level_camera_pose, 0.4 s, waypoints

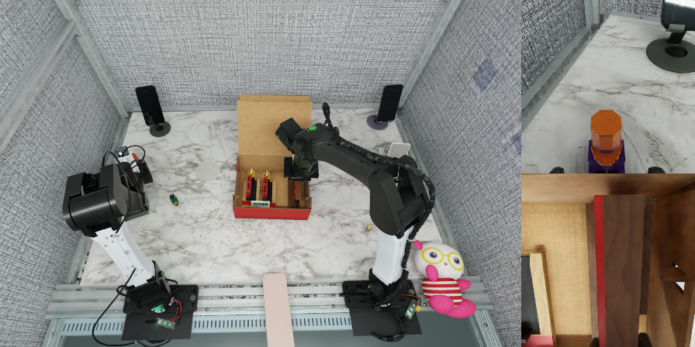R 117 765 483, 0 99 17, 100 1 -4, 18. L -440 804 566, -31 35 88, 94 0 33, 48. Camera 856, 0 84 55, 100 0 0
R529691371500599517600501496018 L390701391469535588594500533048

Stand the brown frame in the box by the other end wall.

R530693370501599516600500496000 L390701391469535588594500533049
